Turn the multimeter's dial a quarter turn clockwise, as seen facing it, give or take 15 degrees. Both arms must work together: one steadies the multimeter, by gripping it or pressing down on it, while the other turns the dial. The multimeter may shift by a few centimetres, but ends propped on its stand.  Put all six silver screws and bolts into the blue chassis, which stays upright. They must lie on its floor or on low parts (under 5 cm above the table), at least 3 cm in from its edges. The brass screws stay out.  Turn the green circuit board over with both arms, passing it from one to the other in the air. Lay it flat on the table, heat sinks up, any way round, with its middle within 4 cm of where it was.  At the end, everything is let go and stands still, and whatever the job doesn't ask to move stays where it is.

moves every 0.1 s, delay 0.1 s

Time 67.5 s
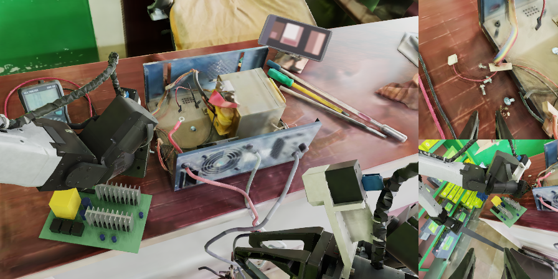C553 R522583279417535544556553564035 L481637344512574566599496486021

L498494503
L500496501
L501496500
L501497499
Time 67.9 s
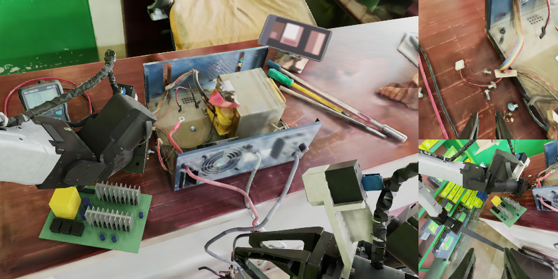C553 R522583279417535544556553564035 L480636346511573568599496489021

L500497499
L500497499
L500498499
L500498499
L500498499
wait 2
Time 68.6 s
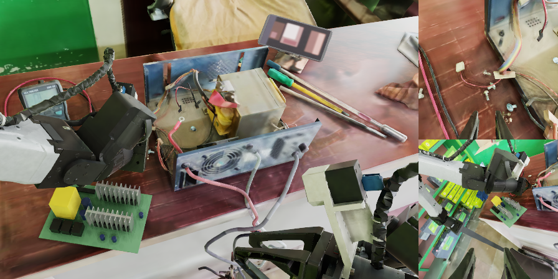C553 R522583279417535544556553564035 L480635346511572568599495489021

L500503498
L499503498
L500503498
L500502499
hold
